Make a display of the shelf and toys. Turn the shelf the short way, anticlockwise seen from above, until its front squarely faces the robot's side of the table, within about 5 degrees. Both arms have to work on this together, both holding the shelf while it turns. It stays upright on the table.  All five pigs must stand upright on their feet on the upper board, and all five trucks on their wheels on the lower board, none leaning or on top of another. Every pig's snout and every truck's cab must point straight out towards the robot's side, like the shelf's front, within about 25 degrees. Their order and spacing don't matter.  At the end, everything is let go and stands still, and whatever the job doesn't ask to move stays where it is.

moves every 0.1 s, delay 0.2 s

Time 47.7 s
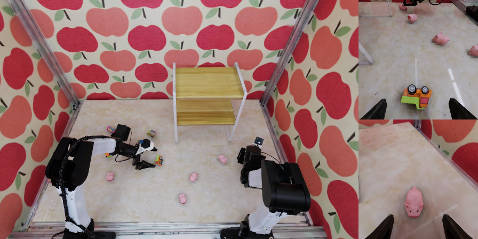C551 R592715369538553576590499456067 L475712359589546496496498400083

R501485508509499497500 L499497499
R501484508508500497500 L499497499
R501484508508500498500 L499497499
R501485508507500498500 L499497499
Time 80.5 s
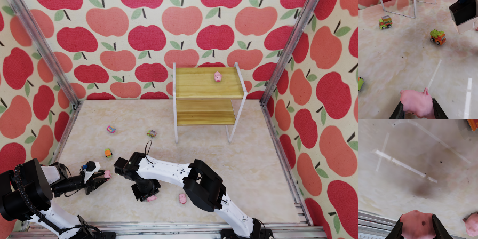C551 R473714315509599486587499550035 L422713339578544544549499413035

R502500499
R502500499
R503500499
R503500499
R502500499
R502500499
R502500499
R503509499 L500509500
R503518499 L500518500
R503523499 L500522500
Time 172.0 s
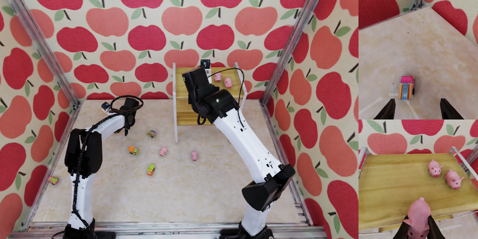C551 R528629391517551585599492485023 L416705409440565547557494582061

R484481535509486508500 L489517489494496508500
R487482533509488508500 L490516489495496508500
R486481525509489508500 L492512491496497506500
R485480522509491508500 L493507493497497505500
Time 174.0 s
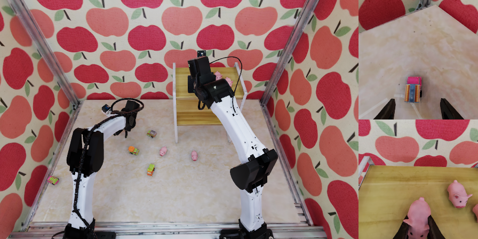C551 R525632407506551586600494496023 L414708407436564543555500584061

R492483508507495506500 L497504497
R492483508507495506500 L498503497
R493482508507496505500 L498503497
R494483507507497505500 L498503497
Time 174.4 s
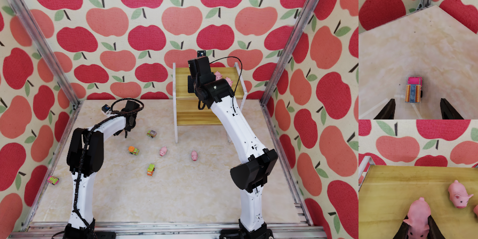C551 R525632407504551586600495498023 L414709407435563542555500584061

R495486506506498504500 L498503497
R496490505505498503500 L498503497
R497492504504499502500 L498503498
R498492504504499502500 L499503498
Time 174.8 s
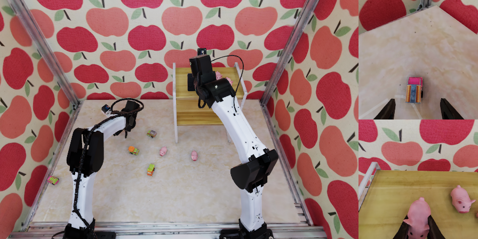C551 R524630408501549587600498500023 L414709407435563542555501584061

R498493503503499501500 L500503499
R498493503503499501500 L500502499
R498493503503500501500
R499493503503500502500
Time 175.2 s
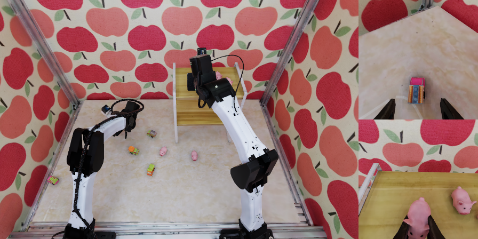C551 R523629408501548588600498500023 L413709406434562541554502584061

R498493503503500502500
R499494503503500502500
R498494503503500502500
R499494503503500502500
R499494503503500502500
R499494503503500502500
R498500510503500502500 L495510504500503499495
R498506518503500502500 L489518506500506499495
R497511524 L487524509499507499491
R496516526 L488522513500507499492
R495513523 L495517517502507497495
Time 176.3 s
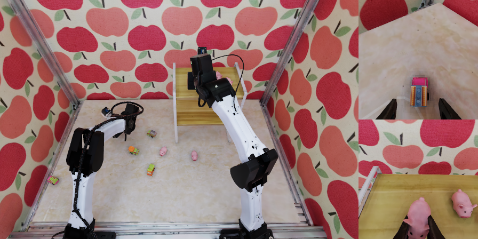C551 R524630411501547588600499500023 L411714405433562541555504583055

R496506519503499501500 L500517515502506497500
R497499515505499502500 L503512512501506496500
R497499513505499502500 L504506510501505496500
R497499510504499501500 L504501507501504496495
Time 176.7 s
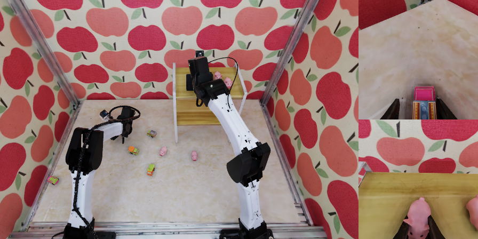C551 R523637417501549587600498500023 L407720407434561543557504582050

R497502507 L504500506501503497495
R497505506 L504500505500503497491
R498505505 L504501504500503497491
R498505504 L504501504500503497491
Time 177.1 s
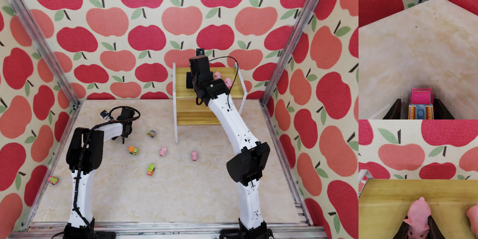C551 R523636419500546589600500500023 L407720408434561545558503581043

R498505504 L504501504500503497491
R498504504 L504501504499503497491
R498504504 L504501504499503497491
R498505503 L504500503499503497491
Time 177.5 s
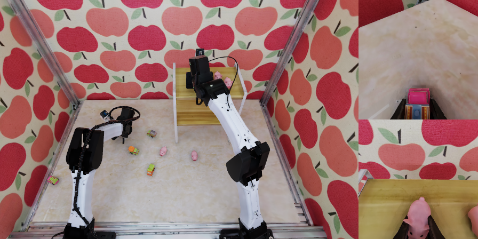C551 R523636419500546589600500500023 L407720408435561545558503581029

R498505503 L504501503499503497495
R498505503 L504501503499503497495
R498505503500499500530 L504500503500502497495
R499505503500499500530 L504500503500502497506
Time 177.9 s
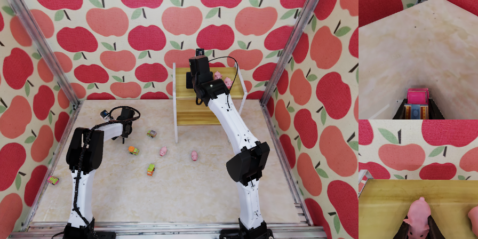C551 R523636419500546589600500500023 L407720408435561545559503581029

R499504502500500500519 L504501503500502497500
R499502502 L504501503500502497500
R499502502 L504501503500502497500
R499502502 L504501503500502497500
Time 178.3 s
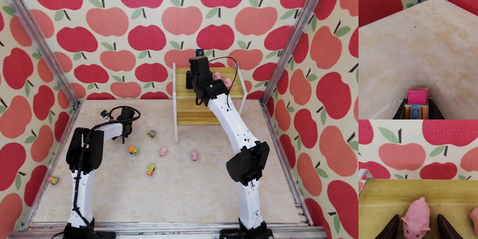C551 R522636419500546589600500500052 L407720408435561545559503581029

R499502502 L504500503500502497500
R499502502 L503501503499502497500
R499502502 L503501502499502497500
R499494489 L503500503499502497500
R498485477 L503500502499502497500
R499485476 L503501502499502497500
R500477463 L503501502499502497500
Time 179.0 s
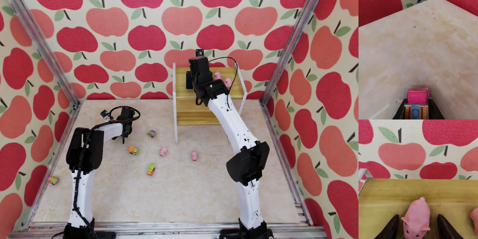C551 R522637419500546589600499500052 L407720409435561545559503581029

R500476454 L503500502499502497500
R500477448 L503500502499502497500
R500476447503501502500 L503492503499504497500
R501479448503502502500 L503484503499507497500
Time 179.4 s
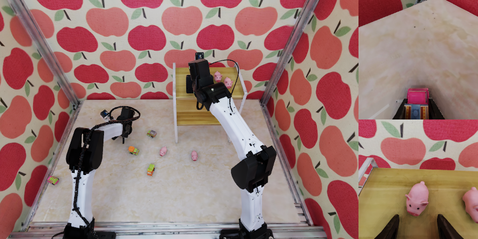C551 R522635408499548588600498502052 L407720409435561545559503581029

R502484450503503502500 L504476503499508497500
R502486451503503502500 L507469500500514497500
R502488451502503502500 L510461499501519498500
R503489461502503502500 L510459501503518498500
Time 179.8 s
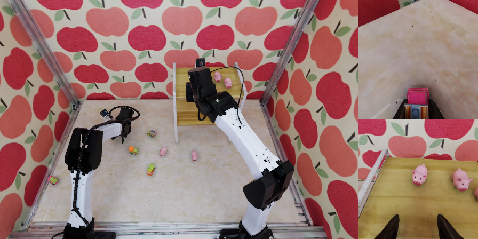C551 R521631395498548588600498503052 L407720408438563546563505578029

R504490463502503501500 L516457504506521498500
R506495463501504500500 L522461502507524498500
R506499471500504500500 L528467495506527499500
R506498480500503500500 L533468496507529498500
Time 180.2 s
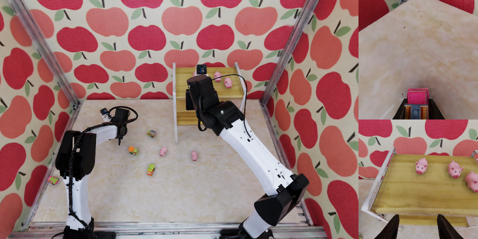C551 R521628382498545589600499503052 L410715404449566555577506564029

R508499490500504500500 L535467498508529498500
R506501492499503500500 L539468498509530497500
R506502493499503500500 L541469498509531497500
R506501493 L541471497509531497500
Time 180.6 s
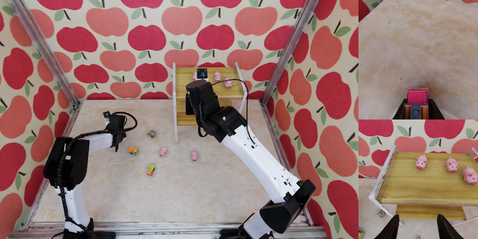C551 R521628379498545589600500502052 L417714398466569564590506542029

R506501493 L541471497509532497500
R506501493 L542471496510532497500
R506501493 L543471495510532497500
R506501493 L543470495510532497500
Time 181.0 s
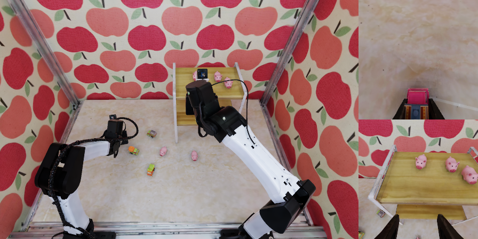C551 R521628379498545589600500502052 L426714392486570570599504516029

R506501493 L543470494510532496500
R505500493 L543470493510532496500
R503498495 L543471491509532496500
R501498497 L543471490509532496500
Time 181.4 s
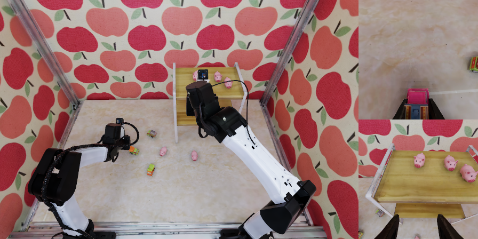C551 R522628378500545589600500500052 L435713387507570571599501488029

L543472489509532496500
L543473487509533496500
L543475485508533496500
L542476483507533496500
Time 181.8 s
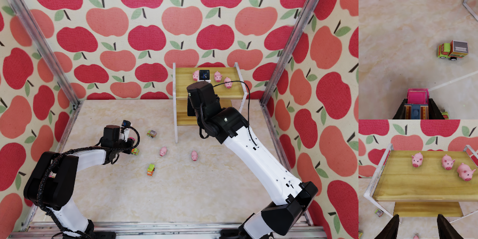C551 R522628377500545589600500500052 L444712383528569567592499462029

L542477480506533496500
L542477479506533496500
L542476480507533496500
L542474481507533495500
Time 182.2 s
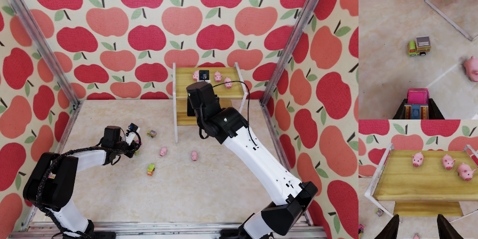C551 R522628377500545589600500500052 L453712377546569556578497438029

L542472483507533495500
L542473483507533495500
L541478481505534495500
L540484478503534495500
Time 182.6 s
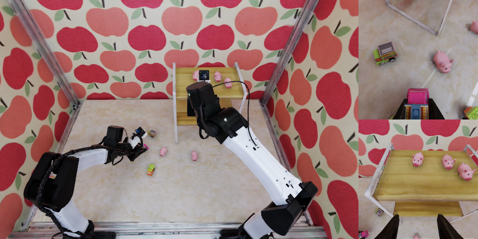C551 R522628377500545589600500500052 L462709372561567542558498419029

L539488475502533496500
L538488473501533495500
L538487472501533495500
L536486473501533495500
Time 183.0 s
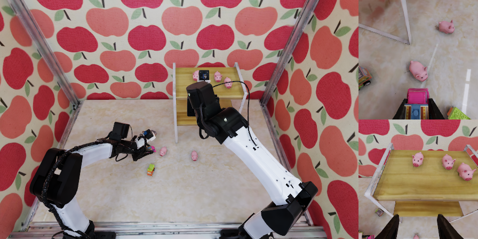C551 R522628377500545589600500500052 L471708368570566526536498407029

L535487472500532495500
L535487470499532495500
L534488469499532494500
L533488468498532494500
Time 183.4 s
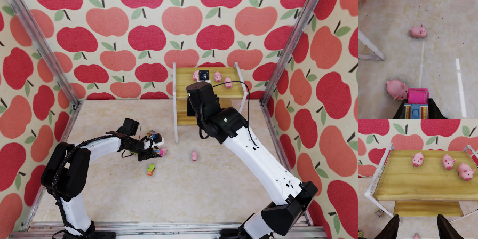C551 R522628377500545589600500500052 L482708362574567502504499400029

L531489467497532494500
L531490467497531495500
L528493467496529495500
L524494468495526495500
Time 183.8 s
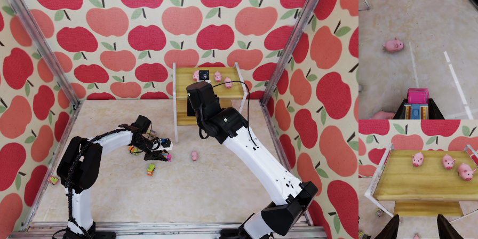C551 R522628377500545589600500500052 L490708357573567484478500402029

L519494471495522495500
L512491477495514495500
L507492482495508495500
L506494487495504494500
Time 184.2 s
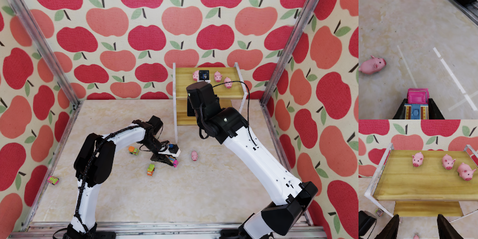C551 R522628377500545589600500500052 L497711352566567467455500411029

L506496490495503494500
L507499490494502495500
L507501490494502495500
L507501490495502495500
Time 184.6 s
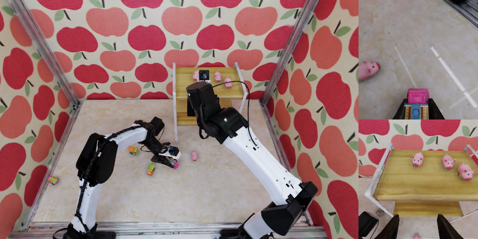C551 R522628377500545589600500500052 L497712350565567464452500413029

L507501489495502494500
L507498489495502494500
L507496490495502495500
L508493490495501495500
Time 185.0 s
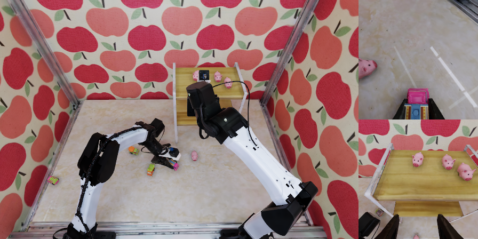C551 R522628377500545589600500500052 L497714350565567464451500413029

L507492490495501495500
L507492490495501495500
L506491490494501495500
L506491490494501495500
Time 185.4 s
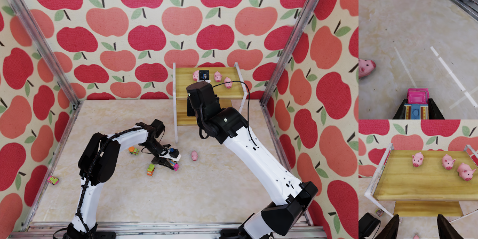C551 R522628377500545589600500500052 L497715350565567464451500413029

L506491490494501495500
L507491490494501495500
L507491490494501495500
L506491490494501495500
L506491490494501495500
L506491490494501495500
L508498488494501495500
L510505486494501495500
L509510487495501496500
L508512489495501496500
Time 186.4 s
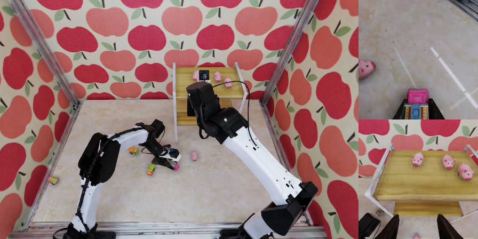C551 R522628377500545589600500500052 L498716349565566463451500413029

L507505493496500496500
L506499495496500496500
L506495495496500496522
L506494495496500496522
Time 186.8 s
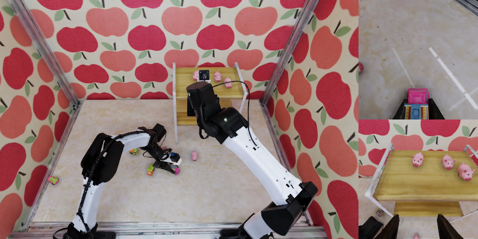C551 R522628377500545589600500500052 L498720347565566462450500413029

L506494495496500496514
L505494495496500497500
L505494494496500497500
L505495494495500497500
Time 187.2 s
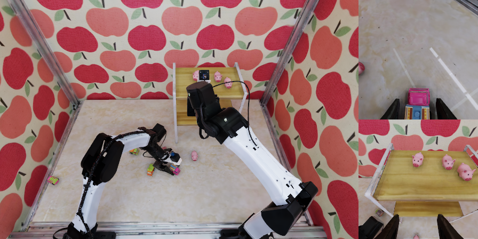C551 R522628377500545589600500500052 L499720348566565462450500413049

L505495494495500497500
L505494494495500497500
L499481497496499497500
L494467501496498498500
L493463501496498498500
L492456507497491499500
L490452511498484501500
L488453516498479503505
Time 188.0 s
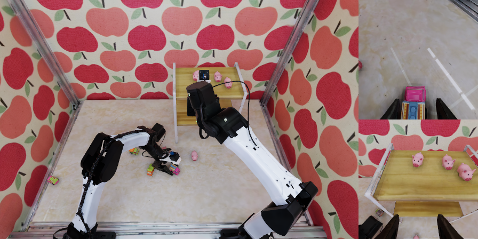C551 R522628377500545589600500500052 L496718348565565461452496412049

L486460520497475506505
R499515497 L485472524497475508507
R499530495 L484480525497475508505
R499535495 L487484521498480507500
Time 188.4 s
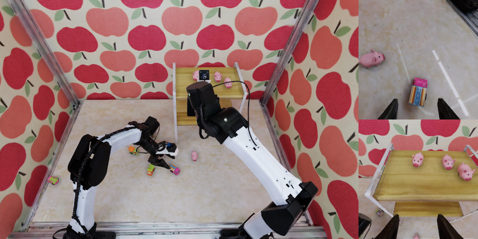C551 R522628377500545589600500500052 L493707352569568473471492405056

R498540497 L489484520499482506500
R497540499502500501500 L490483520500483505500
R497545497 L489481521501482505500
R498533500 L491480518502485503500
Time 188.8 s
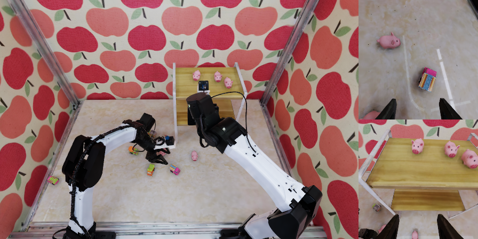C551 R523640373500547588600498501052 L489708357566572482489485402058

R497531500503500502506 L491480519503485503507
R497533500503500503506 L491482519502485504507
R498543496502500502500 L489483521502483505500
R498534498 L491482519503486504500
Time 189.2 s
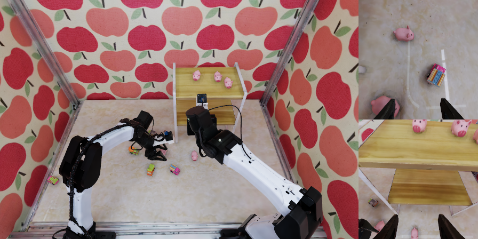C551 R523651372499547588600498502057 L486707362564576490504484401064

R497534498502500502500 L491480521504486503505
R498534498504500503500 L491478523504485503505
R499544495503500502500 L490476527504483504500
R499535497 L492475524505486502500
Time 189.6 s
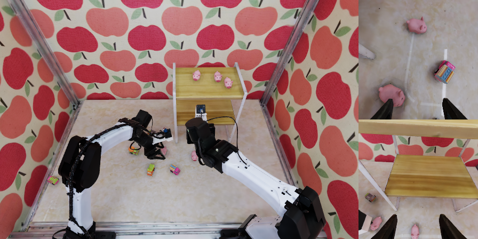C551 R522663370499547588600498503057 L483708365560580495517481403069

R498532498503501502506 L493474526506486502500
R498534498503501502506 L491476525505485503500
R499547495 L490475528505483504500
R500542496 L492475525506486503500
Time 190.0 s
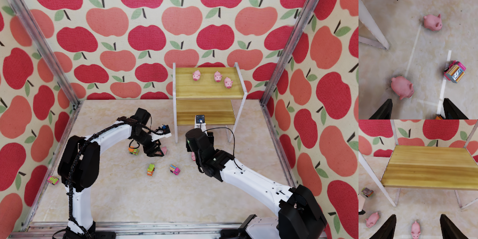C551 R522672368498546589600499503061 L481708368557583500528481406069

R500542497 L491477524505485503508
R500542497501500501500 L490479524504484504508
R501550495 L489479527504482505500
R501543495 L491480524504486504500
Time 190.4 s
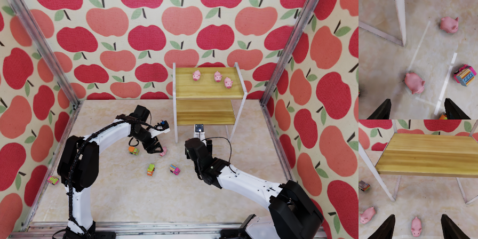C551 R522684366498546589600499503063 L478707374551586508542483411076

R500541496 L488484524502484504500
R499539496502500502500 L486488524500482506500
R501543495 L485490525500482506500
R503546495 L483493528500479508508
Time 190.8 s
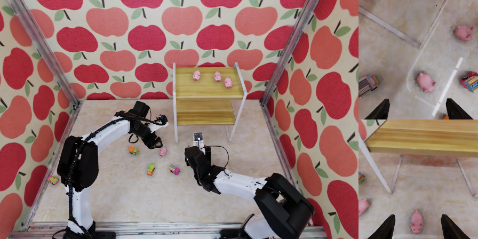C551 R522696365497546589600499504063 L476703380546587516555487417076

R502541497 L481494529499476509508
R502528499503501502500 L478495532499473510505
R503516498502501502500 L477495533499471510500
R503506498502501502500 L476498531498471510500
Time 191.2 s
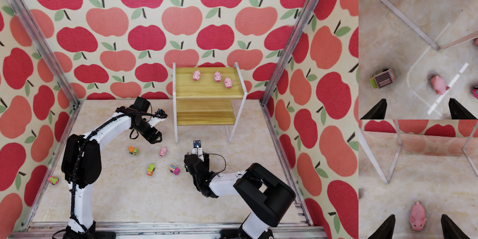C551 R522709364497547588600498505063 L473703387535591522570491429084

R504505497 L477500527498473510500
R505508496 L479500521499478508500
R506510495 L483503513499484506500
R506510495 L487503508500489504500
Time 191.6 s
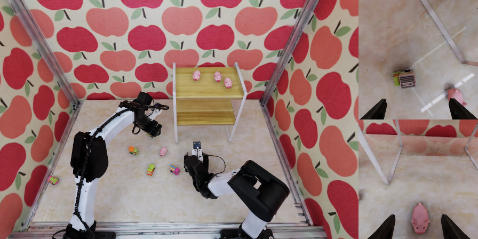C551 R521708365496545589600500504063 L469704395523594526584495445084

R506510495 L491503508502492503500
R506511495 L493502508502494502500
R506511495 L494504508503495502500
R506511495 L495506508503496502500
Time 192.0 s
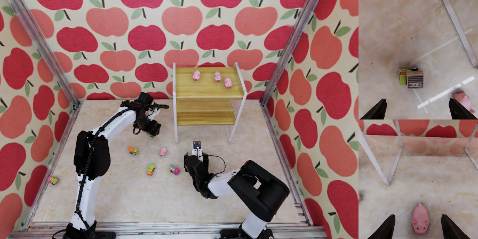C551 R521708365496545589600501504063 L466706396517595526588497453084

R506511495 L495508508502496502500
R506511495 L496506508502497501500
R506511495 L496503508503497501500
R505509496 L496499507503497501500
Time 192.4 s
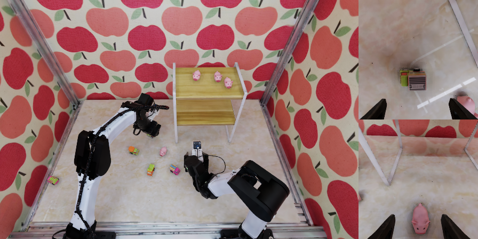C551 R521708365496544590600501504063 L466709396516595526589497454084

R503507497 L496498507503497501500
R503507497 L496497507503497501500
R503507497 L496497507503497501500
R503507497 L496497507503497501500
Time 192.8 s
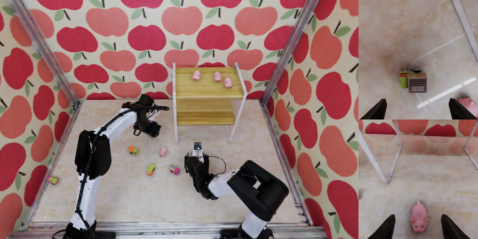C551 R522709364496545589600501504063 L466710396516595525589497455084

R503507497 L496497507503497501500
R503507497 L497497506503498500500
R503507497 L498497505
R503507497 L498498503
R503507497 L499498501
